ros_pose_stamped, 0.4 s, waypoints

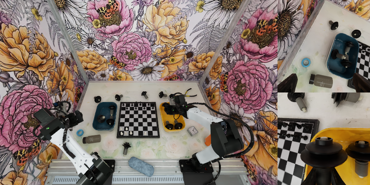R 366 -164 88, 51 34 -79, 19 -94 -28, 26. L 207 435 255, 69 9 -72, 35 -91 22, 92. Camera -129 61 887, 64 -1 -77, 0 -100 1
right_pose: {position: {x: 0.3656, y: -0.1641, z: 0.0883}, orientation: {x: -0.946, y: -0.051, z: -0.276, w: 0.163}}
right_gripper: {position: 0.0256}
left_pose: {position: {x: 0.2074, y: 0.4348, z: 0.2550}, orientation: {x: 0.904, y: 0.208, z: 0.372, w: 0.036}}
left_gripper: {position: 0.0922}

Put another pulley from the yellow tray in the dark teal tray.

right_pose: {position: {x: 0.3647, y: -0.1626, z: 0.0967}, orientation: {x: -0.942, y: -0.057, z: -0.283, w: 0.169}}
right_gripper: {position: 0.0000}
left_pose: {position: {x: 0.2074, y: 0.4347, z: 0.2552}, orientation: {x: 0.904, y: 0.207, z: 0.372, w: 0.036}}
